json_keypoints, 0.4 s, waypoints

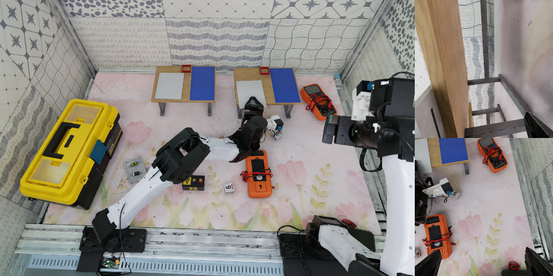R 226 -334 313, 56 -9 -82, -15 -99 1, 92. L 488 -140 78, 99 -7 -15, -15 4 -99, 90. Camera -143 -3 863, 53 3 -85, 3 -100 -2
{"right": {"points": [158.9, -323.2, 411.7, 234.6, -278.8, 312.5, 218.2, -389.7, 313.7]}, "left": {"points": [370.0, -131.6, 95.7, 480.3, -137.4, 23.1, 496.5, -142.3, 132.3]}}

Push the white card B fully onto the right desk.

{"right": {"points": [158.8, -323.2, 411.5, 234.5, -278.6, 312.4, 218.1, -389.9, 313.6]}, "left": {"points": [366.5, -131.8, 106.1, 475.1, -144.3, 31.3, 493.2, -146.2, 142.1]}}
